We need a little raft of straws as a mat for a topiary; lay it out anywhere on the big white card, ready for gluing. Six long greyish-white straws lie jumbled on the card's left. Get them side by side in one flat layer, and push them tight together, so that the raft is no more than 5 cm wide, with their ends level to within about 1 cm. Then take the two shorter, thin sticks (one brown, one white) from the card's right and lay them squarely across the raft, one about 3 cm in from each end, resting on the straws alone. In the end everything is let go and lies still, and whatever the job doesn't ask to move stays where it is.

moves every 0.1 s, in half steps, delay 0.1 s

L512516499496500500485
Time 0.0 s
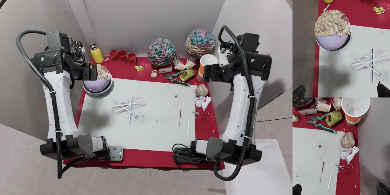C562 R567641348502588548600499497092 L430642353501588547600500498092

L526530497492500500485
L546554494484500501466
L558564491482498501472
L573588487476496503460
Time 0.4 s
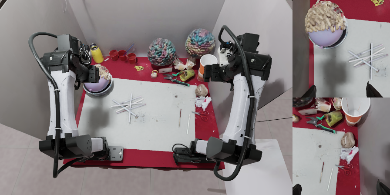C562 R567641348502588548600499497092 L436649352503592539600499495057

L583604486474492503469
L589620486470490503484
L591630486466488504500
L587638486466488504500
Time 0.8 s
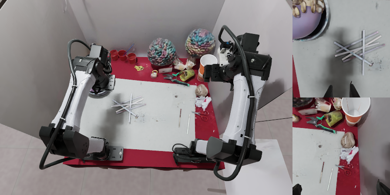C562 R567641348502588548600499497092 L453671350503598520600499491020

L587640486468488505500
L569626487474488503500
L557612489478488503500
L536586490486490501500
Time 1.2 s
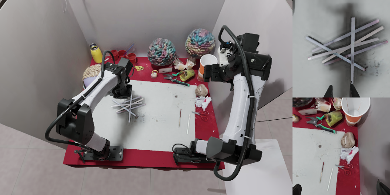C562 R567641348502588548600499497092 L465692348499600505600501492020

L526568491490492500500
L514538493494494498500
L510518494
L510506496
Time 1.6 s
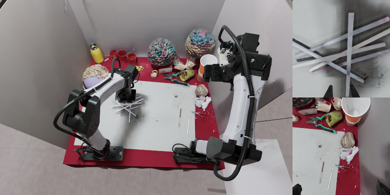C562 R567641348502588548600499497092 L468702347498600500600502495020

L510502498
L508504498
L510504498
L508502498
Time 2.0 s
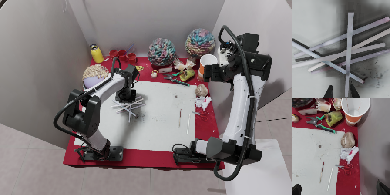C562 R567641348502588548600499497092 L468702347499600500600501496020

L504502498
hold
hold
hold
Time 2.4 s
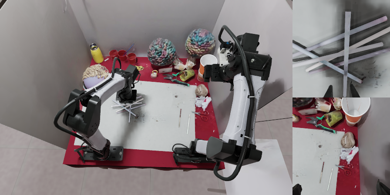C562 R567641348502588548600499497092 L469703347499600500600501496020

L506526500
L510552498
L506572492
L501576488
L496548492
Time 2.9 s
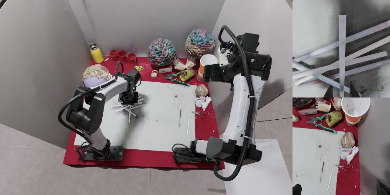C562 R567641348502588548600499497092 L471713348500600501600500496020

L496520492
hold
hold
hold
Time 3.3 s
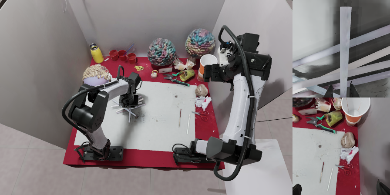C562 R567641348502588548600499497092 L470716347499600499600501496020

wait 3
L500498502502502500487
L500498502502502500487
hold
hold
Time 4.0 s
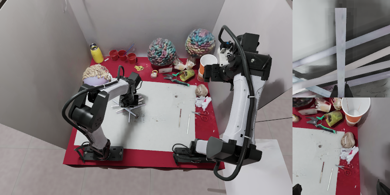C562 R567641348502588548600499497092 L471716347499600500600501496008

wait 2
L498484500
L500468500
L521452489502514500500
L543438486504528496500
L583444474508552494500
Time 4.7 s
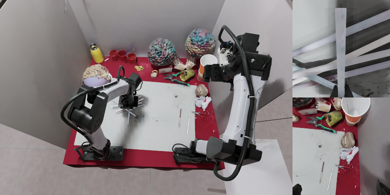C562 R567641348502588548600499497092 L471714342497600496600502492008

L610456461508570492500
L631476440506588494500
L637488430504596494500
L625498437502588496500
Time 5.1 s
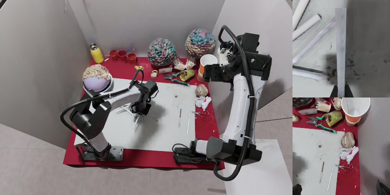C562 R567641348502588548600499497092 L488709332498600499589501454008

L607508445500578498500
L584512466500558498500
L569510479502546496500
L548504494502526496500
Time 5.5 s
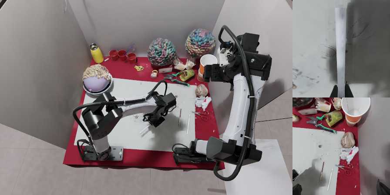C562 R567641348502588548600499497092 L503712321497600499563501422008

L532498503502514496500
L524494511502506496500
L521492513
L521494513
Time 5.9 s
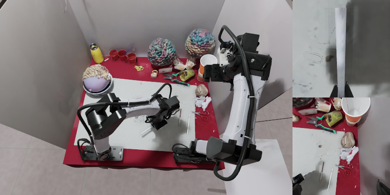C562 R567641348502588548600499497092 L506713319497600499556501417008

L521494513
L514496511
L508498506
L504498504
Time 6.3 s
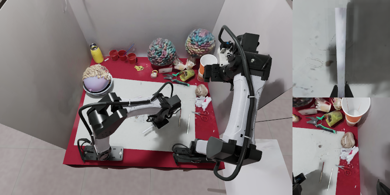C562 R567641348502588548600499497092 L508712321498600500555501417008

hold
hold
hold
hold
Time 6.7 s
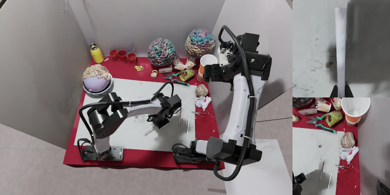C562 R567641348502588548600499497092 L509712321499600500555501417008

L498514496
L496526494
L492538492
L481550485496500506500
L475542483496500508500
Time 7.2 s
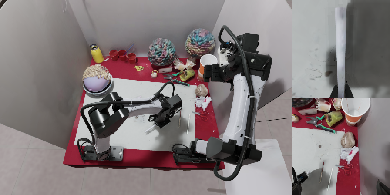C562 R567641348502588548600499497092 L511714322502600502555500417008

L475530483496500508500
L479516485496500506500
L481514485496500506500
L479514485496500506500
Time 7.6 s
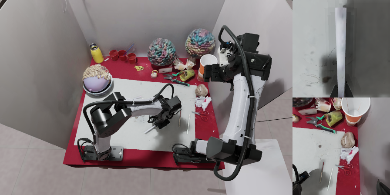C562 R567641348502588548600499497092 L510717322501600501555500417008

L481514485496500506500
L485510487496500506508
L492502492498500502508
L494486494498500502505
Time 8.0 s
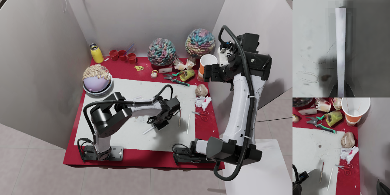C562 R567641348502588548600499497092 L509718321499600500555501417012

L496470494
L498446502
L505424512502502494500
L492416542505512488505
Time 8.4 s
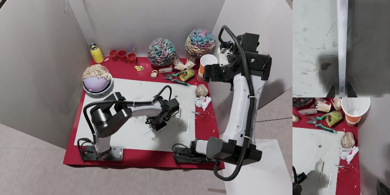C562 R567641348502588548600499497092 L504716318492600496555501416015

L473420565507520488505
L438436587504528492507
L421448601502536496505
L405456610502546498500
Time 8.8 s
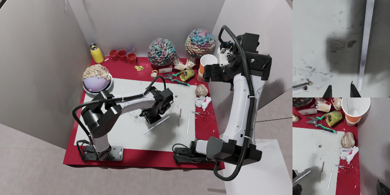C562 R567641348502588548600499497092 L496709326492600495550499413023

L395460617504552500500
L403464610506552500500
L413468600508552500500
L434478579508544500500
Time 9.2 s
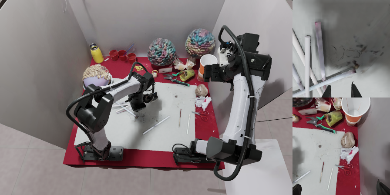C562 R567641348502588548600499497092 L478707342490599493534497406024

L447486564506536502500
L472488545506526502500
L487488531506516502500
L497488526506508500500
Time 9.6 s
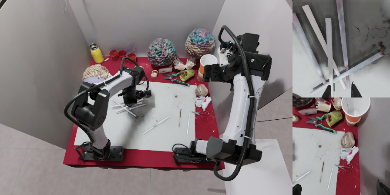C562 R567641348502588548600499497092 L470706348488599494519497402024

L499486524506504500500
L499486524506502498500
L499486524506500498500
L497490516
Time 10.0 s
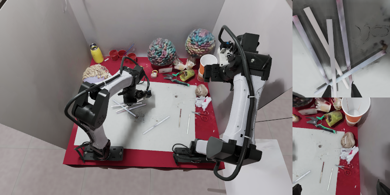C562 R567641348502588548600499497092 L470706349488599495516497401024

L498494510
L500496504
hold
hold
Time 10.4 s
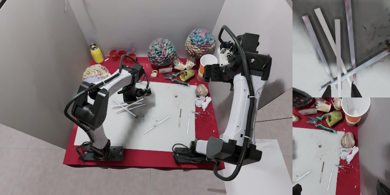C562 R567641348502588548600499497092 L470704351489599497516499401024

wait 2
L490524500
L480548499
L476570489
L477582473490500506500
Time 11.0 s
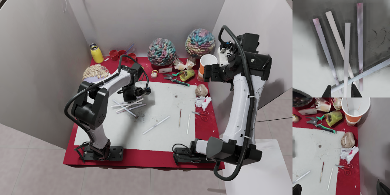C562 R567641348502588548600499497092 L469709354490600501517502402024

L485560473490502506500
L487534475492500504500
L489516479
L491512482
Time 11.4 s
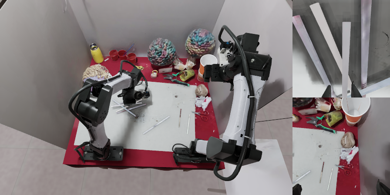C562 R567641348502588548600499497092 L468715353489599498517500401024

L491512480
L493512480
L495508486
L498502494
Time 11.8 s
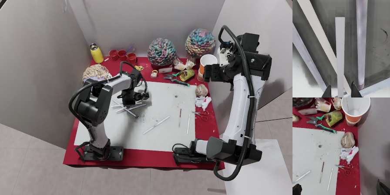C562 R567641348502588548600499497092 L467716351488599496517499402024

L500500498500500500483
L500498498502500500483
L500498500502500500493
hold
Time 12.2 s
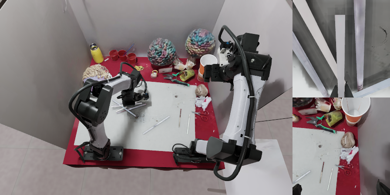C562 R567641348502588548600499497092 L467717351488599497517499402007

hold
hold
L500486498
L502472498
L514456493502498498500
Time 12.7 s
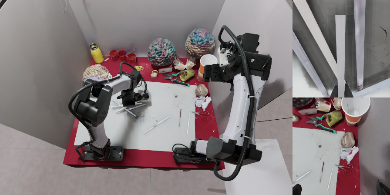C562 R567641348502588548600499497092 L467716351488599496517498402007

L530442491504494496500
L565446481508484492500
L597456470513474489500
L620470453511464486500
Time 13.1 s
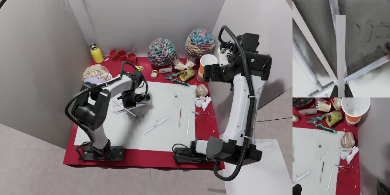C562 R567641348502588548600499497092 L472711345487599496520499402007

L629480442509456484500
L635488434507450484500
L637492432507448482500
L627498442507450482500
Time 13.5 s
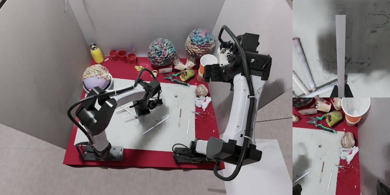C562 R567641348502588548600499497092 L488710334490599498532501405007

L610504449503452484500
L584510464498460490500
L569512473498468492500
L551506488498478492500
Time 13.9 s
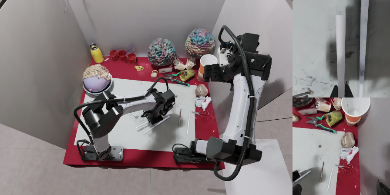C562 R567641348502588548600499497092 L503712325496600500550502413007

L536500496498484494500
L528496501498490494500
L528496501498494494500
L528496501
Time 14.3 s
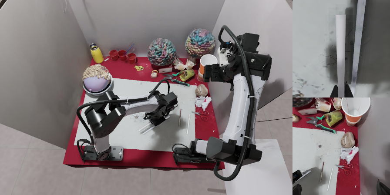C562 R567641348502588548600499497092 L504712324496600500555502417007

L528496501
L522498501
L512500501
L506500500
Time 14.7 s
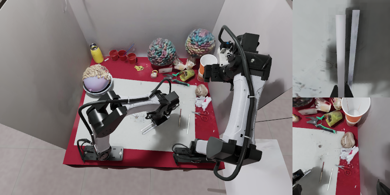C562 R567641348502588548600499497092 L507712324499600499556500417007

hold
hold
hold
hold
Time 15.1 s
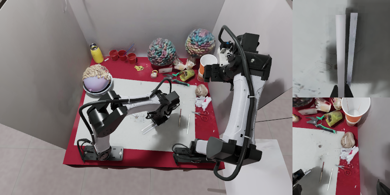C562 R567641348502588548600499497092 L507712324499600499556500417007

hold
L496514498
L492526498
L486538493
L475550487498500508500
L471544485496500510500
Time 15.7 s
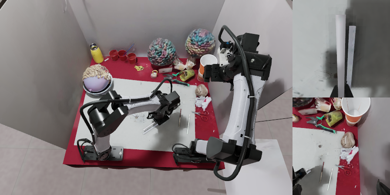C562 R567641348502588548600499497092 L510714326503600502556500417007

L471530485496500510500
L474518489496500508500
L476514489498500508500
L476514489498500508500
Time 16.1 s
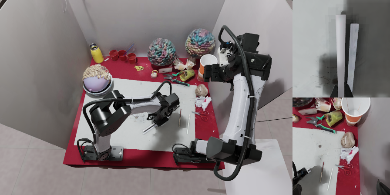C562 R567641348502588548600499497092 L509717325501600501556500417007

L480512491498500506500
L488504495500500504508
L494500500500500502508
L498484500500500502505
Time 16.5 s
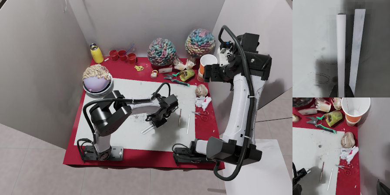C562 R567641348502588548600499497092 L507718324499600500556501417014

L498470498
L500448502500504498500
L512426511502506492500
L503418526507526486507
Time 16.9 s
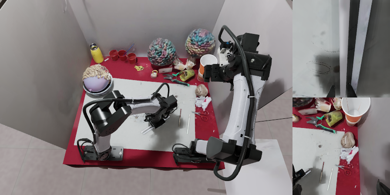C562 R567641348502588548600499497092 L503716322492600496555501417014

L490422538507546484507
L464436542505566486511
L448450546505580488508
L432460545502596490506
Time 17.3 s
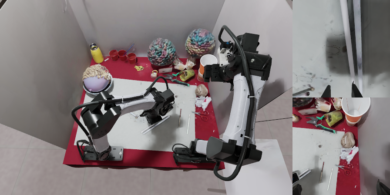C562 R567641348502588548600499497092 L499708326496600498538500408027

L416470538500606494500
L412478538500612496500
L414482536500616496500
L425486531502610496500
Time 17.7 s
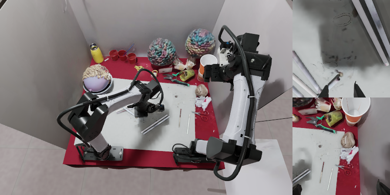C562 R567641348502588548600499497092 L486706333498600499494499400030

L433490527502600496500
L449494522502582496500
L459496516502566496500
L477494511502544496500
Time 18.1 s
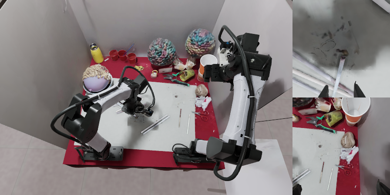C562 R567641348502588548600499497092 L475706336498600497449496414030

L490490508504528496500
L498488508504514496500
L498488506504508496500
L498488506506504496500
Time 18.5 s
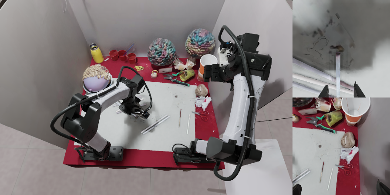C562 R567641348502588548600499497092 L474707337497600497441496420030

L498488506504502496500
L498490506
L498494504
L500496502
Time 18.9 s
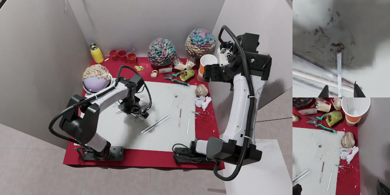C562 R567641348502588548600499497092 L473705337499600498440498420030

L502496500
hold
hold
hold
